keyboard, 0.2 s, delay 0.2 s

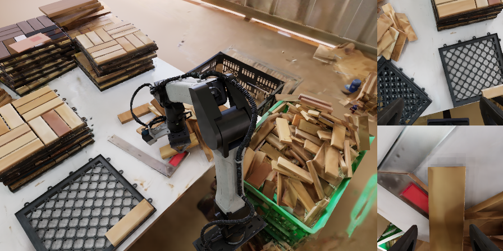R -33 670 518, 5 100 -1, -25 2 97, 65. L -443 424 184, -22 89 39, 84 -2 54, 94. Camera 727, 0 74 67, 100 0 0

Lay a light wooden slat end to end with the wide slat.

-
